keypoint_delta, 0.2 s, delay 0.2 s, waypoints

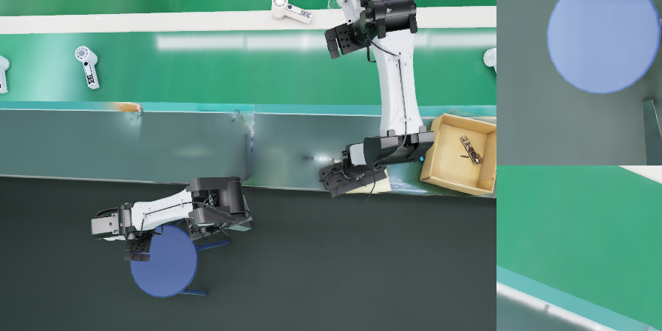R 165 740 492, -14 90 42, 95 0 32, 95. L -433 954 -10, -25 92 -30, 2 32 95, 95. Camera 1037, -12 97 22, 99 12 0

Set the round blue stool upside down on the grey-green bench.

L494518476490495510507507507
